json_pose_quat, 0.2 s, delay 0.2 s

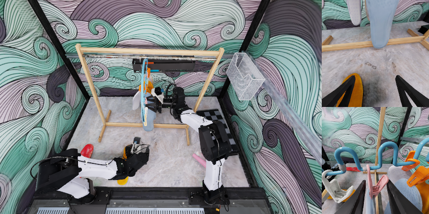R 404 24 304, 8 100 0, 99 -8 9, 42. L 245 65 87, 89 -12 -45, -15 -99 -3, 86. Camera -126 -64 877, 65 1 -76, 1 -100 -1
{"right": {"position": [0.404, 0.024, 0.304], "rotation": [0.457, -0.497, -0.503, -0.539], "gripper": 0.042}, "left": {"position": [0.245, 0.065, 0.087], "rotation": [0.026, 0.847, -0.070, 0.526], "gripper": 0.086}}

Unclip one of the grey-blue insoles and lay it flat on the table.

{"right": {"position": [0.405, 0.023, 0.302], "rotation": [0.459, -0.500, -0.502, -0.536]}, "left": {"position": [0.292, 0.040, 0.121], "rotation": [0.038, 0.727, -0.040, 0.684], "gripper": 0.092}}
